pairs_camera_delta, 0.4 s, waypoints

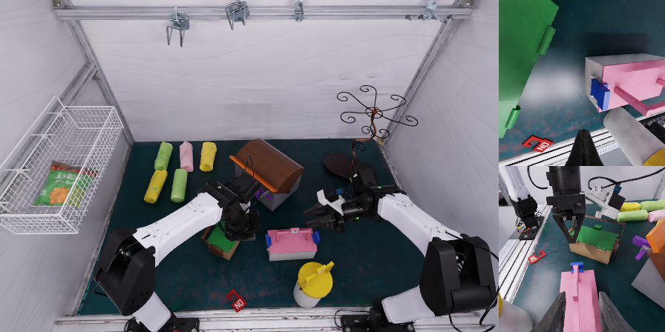R 176 154 779, -94 24 24, -1 -72 69, 34. L 10 213 803, 37 59 72, 93 -29 -24, 0. Camera 875, 0 -65 -76

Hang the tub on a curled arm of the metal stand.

R: position x=-1 y=+23 z=+13 rotation rx=+4.6 ry=-0.2 rz=-2.4 grip=+1 | L: position x=+1 y=+0 z=+1 rotation rx=+0.1 ry=+0.0 rz=-0.5
